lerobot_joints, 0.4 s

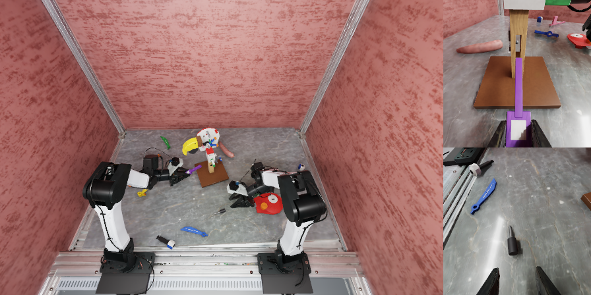R joints 12 104 51 -40 -56 -82, 235 -111 59, -21 79 -58, 98 15 -15, 33. L joints -5 116 48 30 59 33, 390 116 60, 30 -89 -33, -95 -33 1, 23. Camera -124 -60 889, 64 0 -77, 0 -100 0
{"right_j1.pos": 12.4, "right_j2.pos": 103.8, "right_j3.pos": 51.4, "right_j4.pos": -39.8, "right_j5.pos": -56.1, "right_j6.pos": -81.8, "right_grip.pos": 37, "left_j1.pos": -5.3, "left_j2.pos": 116.2, "left_j3.pos": 47.7, "left_j4.pos": 30.0, "left_j5.pos": 58.5, "left_j6.pos": 33.2, "left_grip.pos": 26}

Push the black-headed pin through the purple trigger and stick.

{"right_j1.pos": 13.1, "right_j2.pos": 105.9, "right_j3.pos": 52.0, "right_j4.pos": -40.9, "right_j5.pos": -53.8, "right_j6.pos": -91.8, "right_grip.pos": 37, "left_j1.pos": -5.3, "left_j2.pos": 116.2, "left_j3.pos": 47.7, "left_j4.pos": 29.9, "left_j5.pos": 58.5, "left_j6.pos": 33.2, "left_grip.pos": 0}
